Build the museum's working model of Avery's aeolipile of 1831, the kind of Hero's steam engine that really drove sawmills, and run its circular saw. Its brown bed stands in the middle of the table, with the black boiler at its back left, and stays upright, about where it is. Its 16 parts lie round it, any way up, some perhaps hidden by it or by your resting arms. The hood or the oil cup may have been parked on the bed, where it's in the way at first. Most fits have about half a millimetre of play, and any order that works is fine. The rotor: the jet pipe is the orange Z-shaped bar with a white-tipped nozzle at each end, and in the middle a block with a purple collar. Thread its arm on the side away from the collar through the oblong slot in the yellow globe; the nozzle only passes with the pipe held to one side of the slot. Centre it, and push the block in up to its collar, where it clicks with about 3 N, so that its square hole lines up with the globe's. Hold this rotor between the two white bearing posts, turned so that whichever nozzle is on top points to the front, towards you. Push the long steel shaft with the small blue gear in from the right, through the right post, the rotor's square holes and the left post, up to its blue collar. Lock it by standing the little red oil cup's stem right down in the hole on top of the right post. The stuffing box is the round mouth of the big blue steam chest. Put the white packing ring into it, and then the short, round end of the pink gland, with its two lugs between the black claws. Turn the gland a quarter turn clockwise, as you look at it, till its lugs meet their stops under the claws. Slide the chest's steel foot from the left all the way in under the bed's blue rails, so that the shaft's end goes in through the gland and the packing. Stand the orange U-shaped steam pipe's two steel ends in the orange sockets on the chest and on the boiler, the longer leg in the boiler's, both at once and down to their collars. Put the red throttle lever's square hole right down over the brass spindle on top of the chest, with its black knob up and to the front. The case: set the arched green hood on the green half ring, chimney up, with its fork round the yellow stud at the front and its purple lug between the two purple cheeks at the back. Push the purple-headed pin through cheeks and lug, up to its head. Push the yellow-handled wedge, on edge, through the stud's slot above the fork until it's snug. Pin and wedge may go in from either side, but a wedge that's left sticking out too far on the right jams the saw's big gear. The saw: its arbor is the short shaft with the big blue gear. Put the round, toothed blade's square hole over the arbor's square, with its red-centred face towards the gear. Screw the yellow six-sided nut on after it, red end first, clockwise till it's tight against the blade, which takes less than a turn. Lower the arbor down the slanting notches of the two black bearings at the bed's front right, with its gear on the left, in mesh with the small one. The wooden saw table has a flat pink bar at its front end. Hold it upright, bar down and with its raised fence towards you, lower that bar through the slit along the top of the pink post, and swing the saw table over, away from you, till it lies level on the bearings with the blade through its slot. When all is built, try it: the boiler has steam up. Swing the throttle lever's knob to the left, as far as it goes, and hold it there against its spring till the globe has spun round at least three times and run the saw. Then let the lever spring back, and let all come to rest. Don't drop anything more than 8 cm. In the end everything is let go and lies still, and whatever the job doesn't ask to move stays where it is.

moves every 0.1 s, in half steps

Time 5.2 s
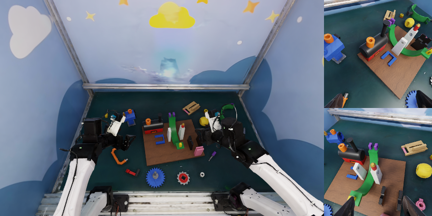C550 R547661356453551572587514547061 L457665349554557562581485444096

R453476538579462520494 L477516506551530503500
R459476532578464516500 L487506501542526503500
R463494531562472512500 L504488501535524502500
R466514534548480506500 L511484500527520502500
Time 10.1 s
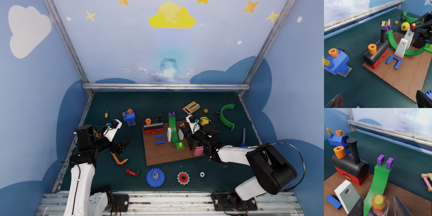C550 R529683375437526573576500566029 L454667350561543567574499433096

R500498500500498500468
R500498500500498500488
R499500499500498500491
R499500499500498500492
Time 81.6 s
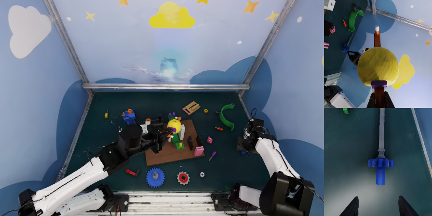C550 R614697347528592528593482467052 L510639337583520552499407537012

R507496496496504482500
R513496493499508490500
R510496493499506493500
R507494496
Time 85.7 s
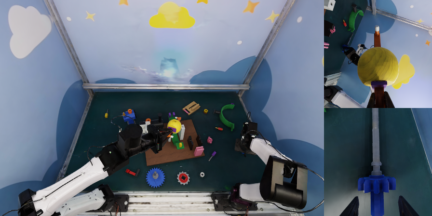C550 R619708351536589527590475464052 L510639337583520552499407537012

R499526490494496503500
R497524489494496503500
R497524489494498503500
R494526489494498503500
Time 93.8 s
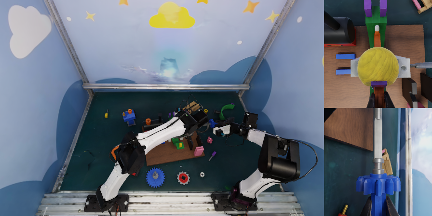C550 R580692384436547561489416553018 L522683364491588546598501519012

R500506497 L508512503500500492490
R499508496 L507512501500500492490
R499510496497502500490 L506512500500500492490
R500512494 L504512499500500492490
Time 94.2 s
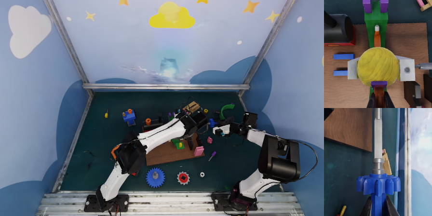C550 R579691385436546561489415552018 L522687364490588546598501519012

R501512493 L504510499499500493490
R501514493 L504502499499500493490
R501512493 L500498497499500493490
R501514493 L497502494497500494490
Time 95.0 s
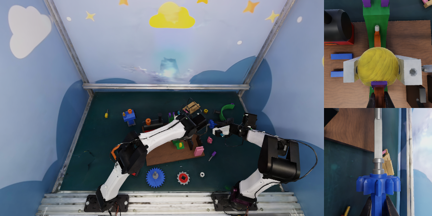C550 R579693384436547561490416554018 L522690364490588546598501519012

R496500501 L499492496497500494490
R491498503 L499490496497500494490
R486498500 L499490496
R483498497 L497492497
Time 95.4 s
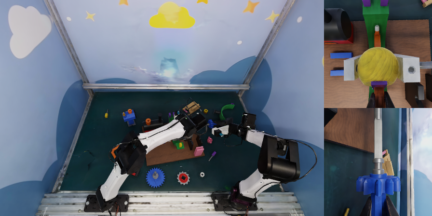C550 R578693384436547561490417554018 L522689363492589545598500518012

R486498497 L497496500
R489498497
R490498499 L500506500
R490500499 L500506500
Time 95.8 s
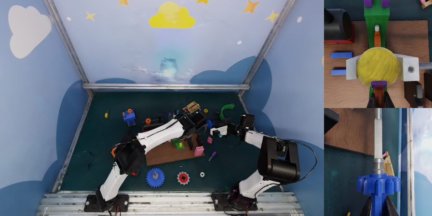C550 R576693383436547561490417554018 L522688363493589545598499519012

R490500499 L500504500
R494498500
hold
hold
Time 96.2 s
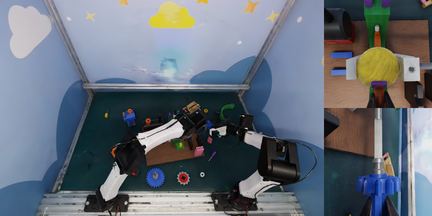C550 R575693383437547561490417554018 L522688363493589545598499519012

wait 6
R497500500
R494502500
R490504499
R486504497
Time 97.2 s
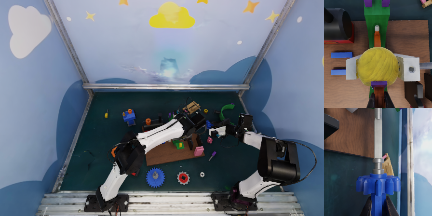C550 R573693383436547561490416554018 L522688363493589545598499519012

R490502499
R492498500
R496496501
hold
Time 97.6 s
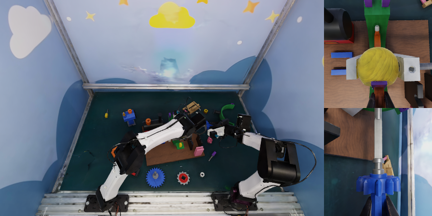C550 R572693382436547561489416554018 L522688363493589545598499519012

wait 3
R500500503
R497500503
R493500501
R490500501
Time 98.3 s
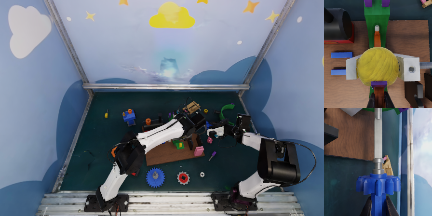C550 R571693383437547561489416554018 L522688363493589545598499519012

R484500498
R483500497501498501490
R484498496
R486498497
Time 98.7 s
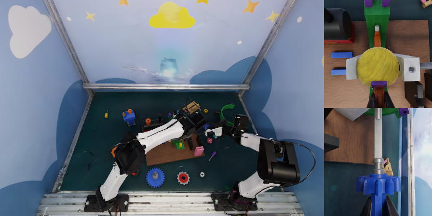C550 R569694382436547561489416554018 L522688363493589545598499519012

R484496496500498503490
R484496496
R483498494
R480498494
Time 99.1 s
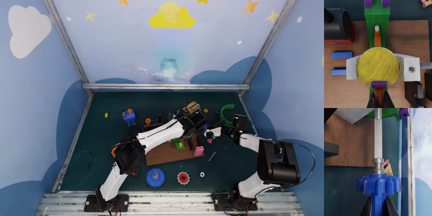C550 R567694381436547561490416554018 L522688363492589545598499519012

R482496496
R482496496
R482496496
R482496496
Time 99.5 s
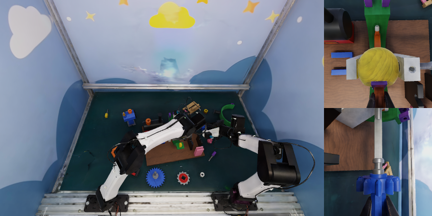C550 R564694381436547561490417554018 L522688363492589545598499519012

R482496496
R479496496
R482494496
R479494496
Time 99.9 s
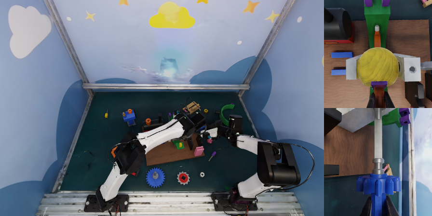C550 R562694380436548560490417554018 L521688363492589545598499519012

R479494496
R479494496
R480494497
R479494496
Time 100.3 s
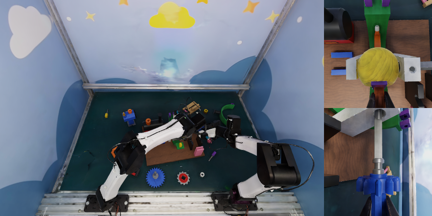C550 R559694380436548560490417555018 L522688363492589545598499519012

R480494494
R480494494
R479494496
R479494496
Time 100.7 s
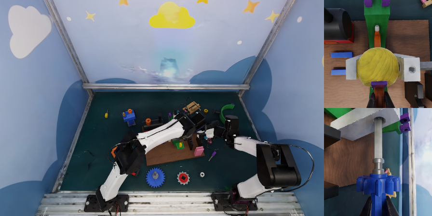C550 R557694379436548561490417555018 L522688363492589545598499519012

R479494496
R479496496
R477496494
R477496494503494503490
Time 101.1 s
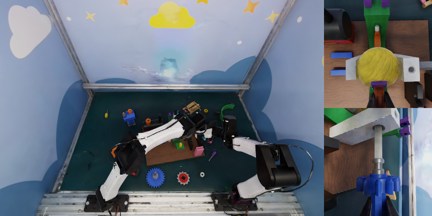C550 R554694379436547561490417554018 L522688363493589545598499519012

R477496491501494501490
R482496493501494501490
R480498491500494503490
R482498490500492503490
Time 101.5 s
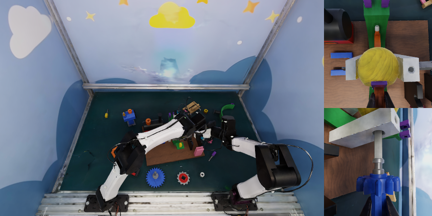C550 R553694379436547561490417554018 L522688363493589545598499519012

R485498490500492503490
R486498491500492503490
R486498491500492503490
R486498491500492503490
R486498491500492503490
R486498491500492503490
R486498491500492503490
R489498491500494503490
R489498491500494503490
R490498493500494503490
R490498493500494503490
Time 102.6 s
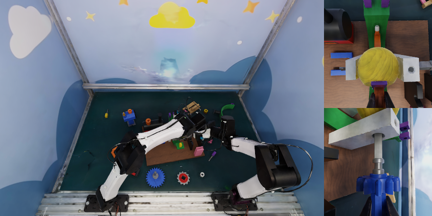C550 R552693379436547561490417554018 L522688363493589545598499519012

R493500493
R493500493
R493500493
R493500493
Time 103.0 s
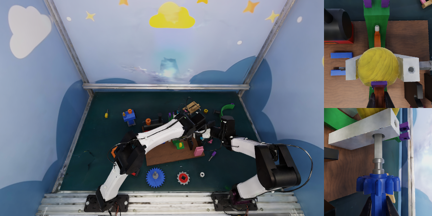C550 R552693379436547561490416554018 L522688363493589545598499519012

R494500494
R494500494
R497500497 L499502499500500500514
R499500501 L497502497499500501512
L494496491499500504510
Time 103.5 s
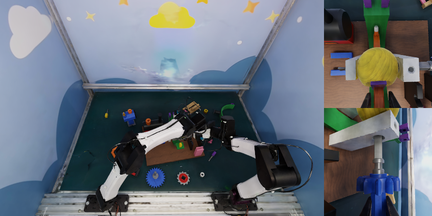C550 R552693378435547560490416554018 L522688363492589545598499519023

L493492484
R503500503 L490480476496500507500
R504500504 L487468470494500508500
R504500504 L490446465491502503500
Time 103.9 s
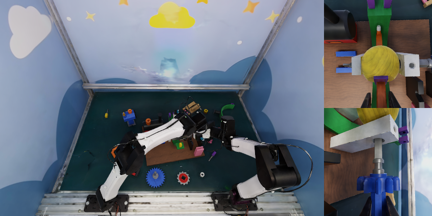C550 R551693378434546559490416554018 L521685362491589544598501518023

R503502506 L489436460487504501500
R504502507 L483426472484510493500
R504502507 L480416483482516481500
R506500506 L462412496482528470500
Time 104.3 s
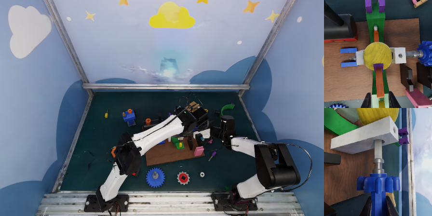C550 R551693378433546558489417554018 L521676360496591541599498513023

R507500504 L439398512483536460500
R507500504 L411394523495548455500
R506500506 L402402523505558451500
R506500506 L397424509520566452500
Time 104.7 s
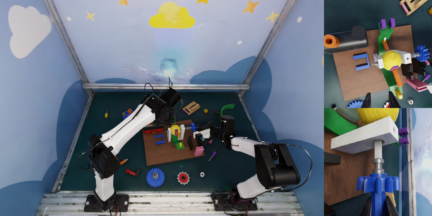C550 R551693378433546558489417554018 L501662366519591536598480500023

R507500504 L402434504531572452500
R507500504 L408444487550574456500
R507500504 L415444480565574461500
R504500504 L424454463581574471500
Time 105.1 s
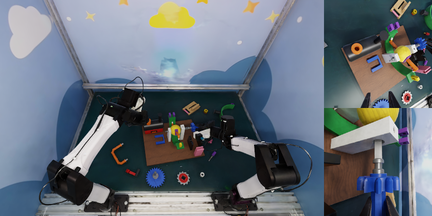C550 R551693378433546558489417554018 L477659363543580543590466474023

R504500504 L431456456591572478500
R504500504 L441474449596566489500
R504500504 L447486446599560498500
R504500504 L454510450585546506500
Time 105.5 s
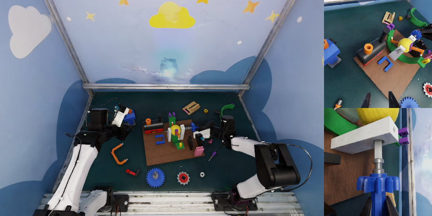C550 R551693378433546558489417554018 L461662354555559559581477446023

R504500504 L455524457569532510500
R504500504 L472520472554526509500
R506502503 L487512482542522509500
R504500504 L506492492532522504500
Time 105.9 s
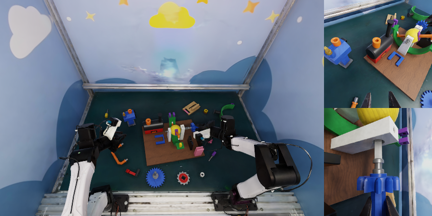C550 R551693378433546558489417554018 L453669350555550566579493440023

R504500504 L514482494525520500500
R503500503 L516478496520516497500
R504500504 L516482496516514496500
R504500504 L514484494513512496500
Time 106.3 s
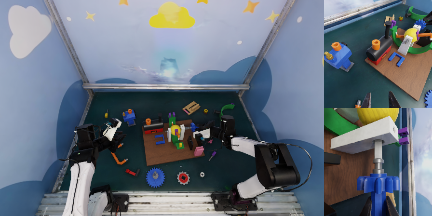C550 R551693378433546558489417554018 L453668350557548567577497436023

R503500503 L514486494513512496500
L511488494510510496500
L510490496507506496500
R503500503 L506494497
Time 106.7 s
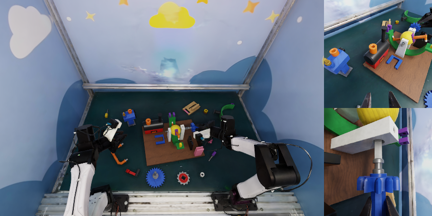C550 R551693378433546558489417554018 L454667350560543567574499433023

R503500503
R503500503
R503500503
R503500503
R503500503
R503500503
R503500503
R503500503
R503500503
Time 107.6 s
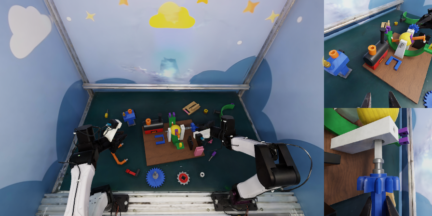C550 R551693378433546558489417554018 L455666349561542567574500433023

hold
R501500501
R500502500501502499490
R497502500501504499514
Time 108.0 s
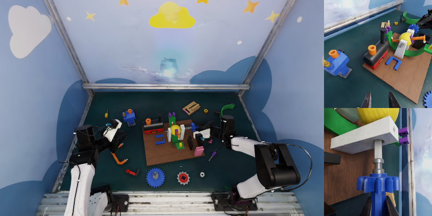C550 R551693378433546558489417554019 L454666349561542567574499433023

R497502500501506496500
R497502500500506497506
R494504494
R494504491
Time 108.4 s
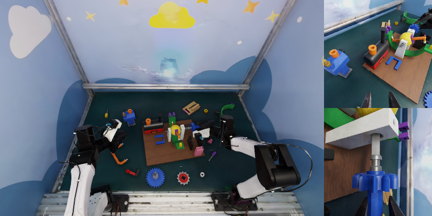C550 R552693380437547561488416553027 L454666349561543567574499433023

R493504490
R492504489
R492504489
R493504490
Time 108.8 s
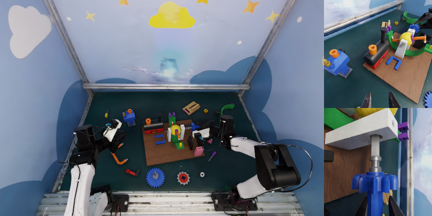C550 R551693379437547561489416553027 L454666350561543567574499433023

R496506490
R499506493
R497504494
R497500497
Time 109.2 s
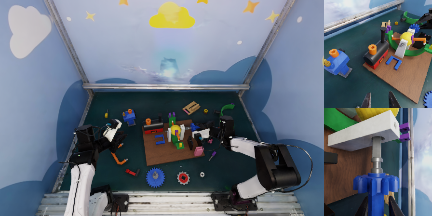C550 R551693379436547561489416554027 L454667349561543567574499433023

hold
R497500497
R494500497
R490500496
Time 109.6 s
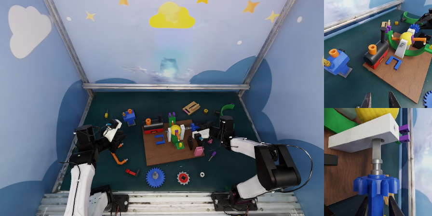C550 R550693378435547560489417554027 L454667349561543567574499433023

R486498494501498501500
R489498497
R490498499
R489498500
